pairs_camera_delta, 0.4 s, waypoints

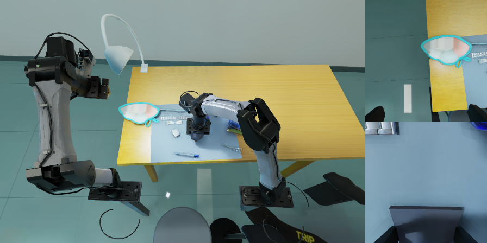R 69 58 961, 0 51 86, 100 4 -2, 57. L -308 -105 700, 1 4 100, 100 4 -1, 92. Camera 873, 1 -50 -86

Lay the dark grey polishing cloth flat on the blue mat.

R: position x=-2 y=+0 z=+0 rotation rx=-0.2 ry=+0.0 rz=-0.3 grip=+13 | L: position x=+0 y=+0 z=+0
